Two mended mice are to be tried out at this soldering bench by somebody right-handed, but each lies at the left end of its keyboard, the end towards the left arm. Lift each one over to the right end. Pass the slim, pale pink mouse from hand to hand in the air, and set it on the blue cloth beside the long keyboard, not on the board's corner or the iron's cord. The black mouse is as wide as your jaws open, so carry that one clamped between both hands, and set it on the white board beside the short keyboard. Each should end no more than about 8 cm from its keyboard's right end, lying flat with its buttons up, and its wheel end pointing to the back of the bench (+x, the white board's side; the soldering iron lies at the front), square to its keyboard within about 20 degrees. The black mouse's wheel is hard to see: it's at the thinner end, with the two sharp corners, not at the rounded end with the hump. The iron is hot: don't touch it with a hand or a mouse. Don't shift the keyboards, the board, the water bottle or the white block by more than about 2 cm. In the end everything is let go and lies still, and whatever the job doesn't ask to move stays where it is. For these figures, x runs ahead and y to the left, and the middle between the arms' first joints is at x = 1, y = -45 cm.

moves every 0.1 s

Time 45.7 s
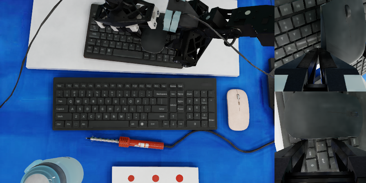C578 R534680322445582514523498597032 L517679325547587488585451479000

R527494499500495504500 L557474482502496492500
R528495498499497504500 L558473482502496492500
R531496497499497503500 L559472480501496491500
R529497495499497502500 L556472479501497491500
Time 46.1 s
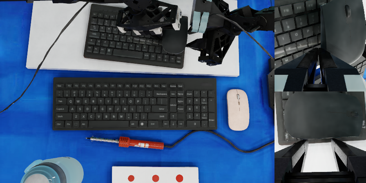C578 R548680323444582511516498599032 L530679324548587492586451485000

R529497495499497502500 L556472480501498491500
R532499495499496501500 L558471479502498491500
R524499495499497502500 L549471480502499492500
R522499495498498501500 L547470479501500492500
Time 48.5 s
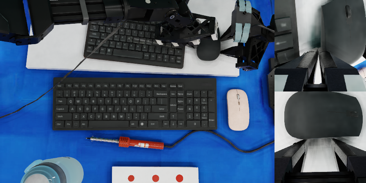C578 R570689322444582507510498599032 L553688322549587495587451491000

R498502493497499500500 L511480490501501495500
R498502494 L510480491501501495500
R498502494 L511480491501501495500
R498503494 L511479493501501494500
R498502494 L511479491501501495500
R498502494 L511480492501501495500
R498502494 L510480492501501495500
R500502493497499499500 L508485494501501496500
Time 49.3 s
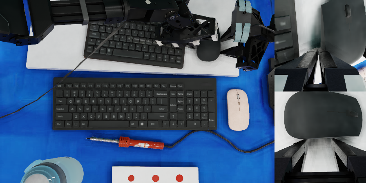C578 R570689322444582507510498599032 L553689322549587495587451491000

R501503493497500499500 L506490497501501497500
R503504493498499498500 L504492499
R503504494 L502495502501500498500
R506503494 L500492503
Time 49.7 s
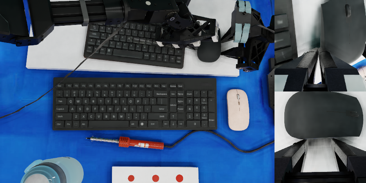C578 R571689321444583506510499599032 L554689321549587495586450490000

R507502494498500499500 L497491504
R510500494 L496484504
R512499494 L496478505
R511493495 L496471505
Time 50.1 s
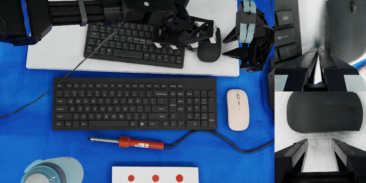C578 R573687320444583506511500599032 L552689320549587494587451490000

R509488495 L497466507
R510483495 L496459507
R510478496 L494456508
R513473498500498499529 L487454509501498498540
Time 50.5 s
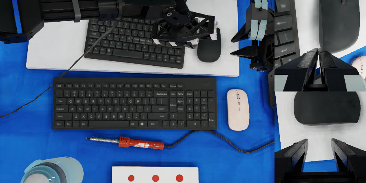C578 R577680318445583505511502599037 L550681320548587494587451489005

R515470499500498499529 L482453510501498498540
R519468499500499499518 L478452512501498498540
R521467498 L476452513501498498531
R517474499 L480460514501498498518
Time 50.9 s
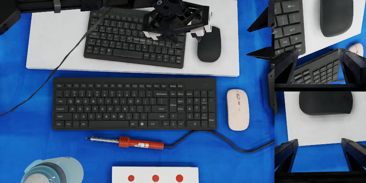C578 R583669318445583505510500599060 L543670320548587494587451490057

R512481500 L485468513502498498507
R505490500 L490477511
R501495501 L495482510
R499498501 L497486510
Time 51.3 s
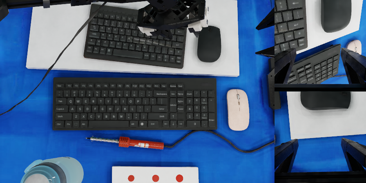C578 R586666317445583505510500600060 L541666320548587494587451490061

R499499502 L498486510
R499500502 L498486510
R498499502 L498486510
L498489508
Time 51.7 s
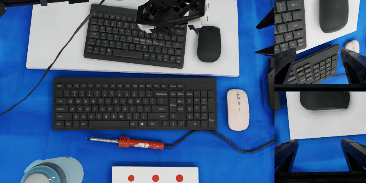C578 R586666318445583505510500599060 L541664322549587495586450490061

L499494505
L499497502
hold
hold
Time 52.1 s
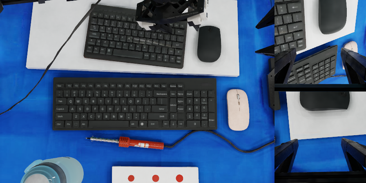C578 R585666318445583505510501599060 L540663323550587496586450490061

hold
hold
hold
hold
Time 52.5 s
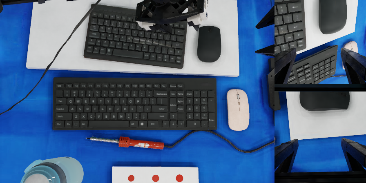C578 R585666318445583505511501599060 L540663323550587496586450490061

hold
hold
hold
hold
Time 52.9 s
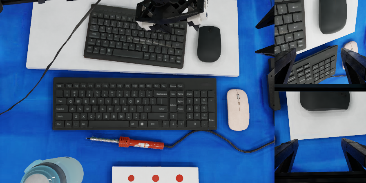C578 R585666318445583505510501599060 L540663323550587496586450490061

hold
hold
hold
hold
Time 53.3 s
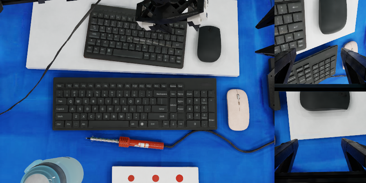C578 R585666318445583505510501599060 L540663323550587496586450490061

done
